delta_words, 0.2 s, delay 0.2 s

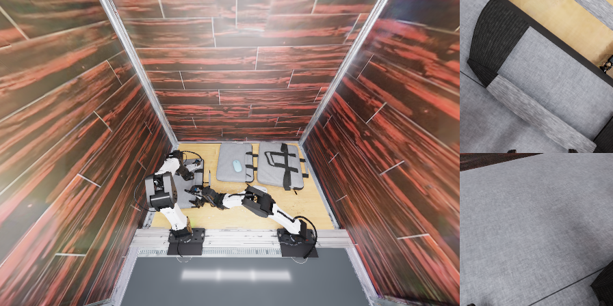R -250 869 341, -86 41 30, 33 0 94, 81. L -284 827 462, 20 97 15, 65 -2 -76, 31. Camera 907, -1 78 63, 100 1 0

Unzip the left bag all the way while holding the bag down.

R right 13 down 27 near 5 tipnear 1 tipright 2 open 1 L right 55 down 4 near 12 tipaway 2 cw 32 tipright 6 close 1
